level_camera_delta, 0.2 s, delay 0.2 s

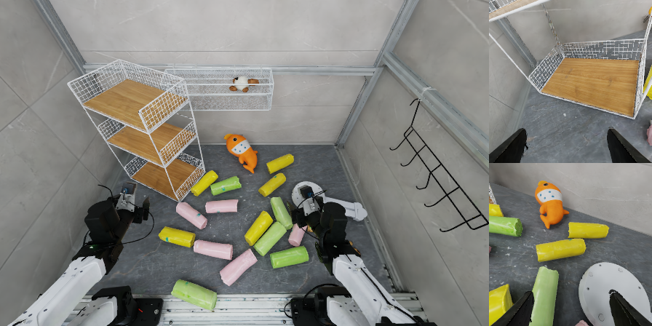R 199 654 369, -28 37 88, 93 -14 35, 70. L -389 638 370, -9 38 92, 95 31 -3, 78. Camera 801, 0 77 64, 100 0 0

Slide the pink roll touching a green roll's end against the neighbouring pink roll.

R436496441490432483499 L554507474459558544499
